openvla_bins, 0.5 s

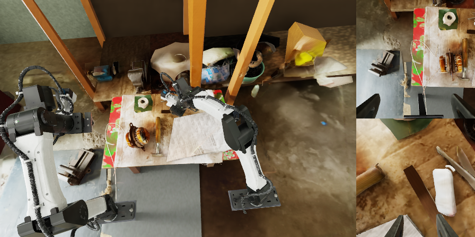R -18 -46 1008, -39 22 90, 48 -78 40, 41. L -358 20 693, -1 4 100, 100 -7 1, 94. Camera 904, -3 -50 -87

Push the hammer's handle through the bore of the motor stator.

122 167 107 128 151 173 99 128 128 128 128 128 128 255
